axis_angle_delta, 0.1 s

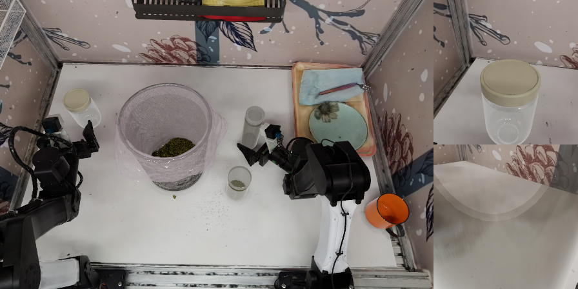R 434 -142 51, 65 75 -12, 76 -65 -1, 95. L 391 376 161, 96 18 -20, 18 -98 0, 95. Camera -24 -23 915, 44 -1 -90, 1 -100 2

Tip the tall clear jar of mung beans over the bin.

right gripper: 9.6
left rotation: -0.31 -0.05 -0.95 0.1; gripper: 9.6
